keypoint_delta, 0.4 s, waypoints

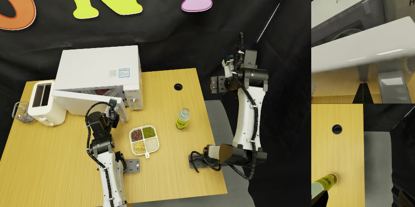R 289 638 427, -2 88 48, 100 -1 5, 94. L -240 759 371, -4 45 89, 92 36 -14, 0. Camera 954, -2 88 47, 100 2 0

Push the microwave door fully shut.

R500500500 L504500533481444523481442516
